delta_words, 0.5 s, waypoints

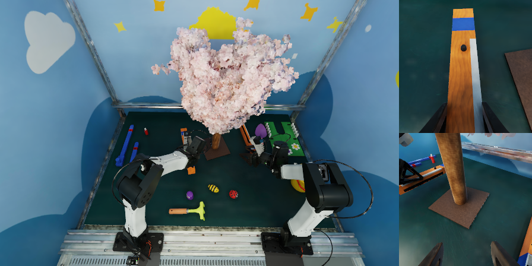R 243 777 522, -73 34 60, 66 8 75, 56. L -56 803 547, -15 68 72, 98 1 19, 36. Camera 870, 1 77 64, 100 -1 0

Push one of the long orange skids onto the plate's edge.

R left 45 up 5 away 40 tipaway 10 ccw 15 tipleft 7 open 1 L right 55 up 15 away 15 tipaway 2 ccw 4 close 36
